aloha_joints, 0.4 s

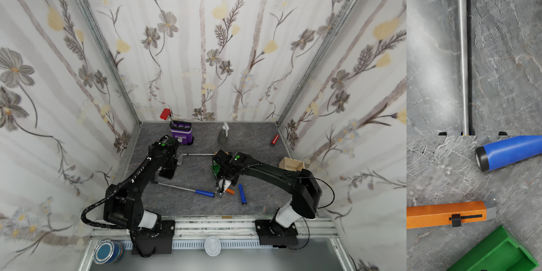R joints 50 94 72 -58 0 -103, 210 -51 111, 8 12 -99, 44 89 14, 6. L joints -18 84 68 -73 1 -95, 231 234 140, 1 0 -100, 97 -23 1, 34. Camera -112 73 897, 63 -2 -78, -1 -100 1
[-0.306, 1.459, 1.180, -1.273, 0.016, -1.662, 0.35, 0.870, 1.647, 1.264, -1.021, -0.006, -1.797, 0.07]

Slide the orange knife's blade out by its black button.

[-0.402, 1.438, 1.143, -1.264, 0.010, -1.782, 0.36, 0.869, 1.615, 1.243, -1.109, 0.001, -1.799, 0.05]
